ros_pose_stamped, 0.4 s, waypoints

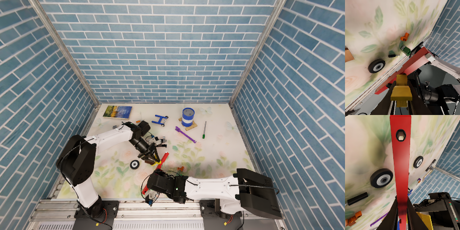R 146 21 80, 54 45 -70, 24 72 65, 16. L 201 17 112, -48 -66 -58, 5 -67 74, 20. Camera -53 -58 801, 64 -1 -77, -1 -100 1
right_pose: {position: {x: 0.1464, y: 0.0205, z: 0.0804}, orientation: {x: 0.213, y: 0.898, z: 0.308, w: 0.230}}
right_gripper: {position: 0.0159}
left_pose: {position: {x: 0.2010, y: 0.0171, z: 0.1119}, orientation: {x: 0.884, y: -0.079, z: -0.234, w: 0.397}}
left_gripper: {position: 0.0200}

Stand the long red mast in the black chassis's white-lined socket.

right_pose: {position: {x: 0.1451, y: 0.0202, z: 0.0791}, orientation: {x: 0.214, y: 0.899, z: 0.307, w: 0.229}}
right_gripper: {position: 0.0000}
left_pose: {position: {x: 0.1992, y: 0.0188, z: 0.1074}, orientation: {x: 0.860, y: 0.118, z: -0.316, w: 0.383}}
left_gripper: {position: 0.0000}
